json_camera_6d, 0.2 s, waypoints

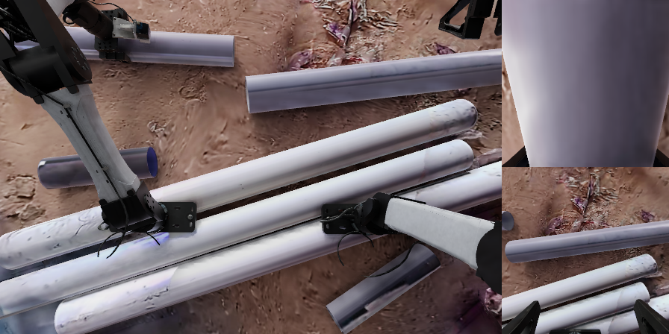R 318 -200 333, -3 -30 95, 100 0 3, 95. L -364 -359 719, 16 -1 99, -6 100 2, 86. Camera 687, 2 -18 -98
{"right": {"position": [0.318, -0.200, 0.333], "rotation": [0.011, -0.955, -0.296, 1.000, 0.003, 0.030], "gripper": 0.095}, "left": {"position": [-0.364, -0.359, 0.719], "rotation": [0.985, 0.060, -0.161, -0.057, 0.998, 0.020], "gripper": 0.086}}

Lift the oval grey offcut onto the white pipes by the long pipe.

{"right": {"position": [0.318, -0.200, 0.333], "rotation": [0.011, -0.955, -0.296, 1.000, 0.003, 0.030], "gripper": 0.095}, "left": {"position": [-0.364, -0.351, 0.707], "rotation": [0.984, 0.042, -0.173, -0.044, 0.999, -0.009], "gripper": 0.046}}
